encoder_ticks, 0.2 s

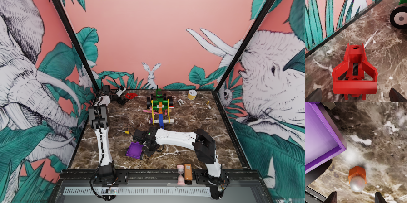R joints 70 119 94 -64 1 25, 141 67 57, 1 1 -100, 70 -71 0, 45. L joints 11 145 116 -23 49 45, 608 293 54, 54 -66 -51, -78 -63 -1, 84. Camera -118 71 880, 63 -2 -77, 0 -100 2
2840,3399,3116,1317,2059,2329,45,2175,3696,3370,1787,2605,2556,84

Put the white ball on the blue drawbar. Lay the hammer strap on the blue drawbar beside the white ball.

2836,3408,3087,1349,2059,2324,46,2164,3727,3389,1806,2600,2541,84
